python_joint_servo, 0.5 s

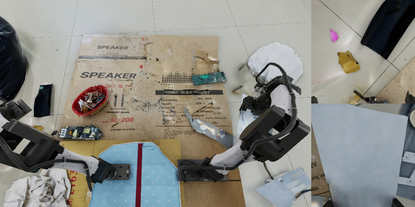R joints -41 108 82 -62 0 -22, 275 -453 104, 5 -2 -100, -32 -95 0, 60. L joints 62 109 94 -53 8 16, 226 612 176, 29 29 -91, 71 -70 0, 92. Camera -1 -2 834, 40 1 -92, 0 -100 -1
right.servo_j([-0.707, 1.887, 1.438, -1.075, -0.009, -0.384])
right.gripper.move(0.060)
left.servo_j([1.090, 1.902, 1.645, -0.920, 0.135, 0.275])
left.gripper.move(0.092)

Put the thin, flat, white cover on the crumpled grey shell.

right.servo_j([-0.953, 2.157, 1.625, -1.019, -0.012, -0.443])
right.gripper.move(0.050)
left.gripper.move(0.091)
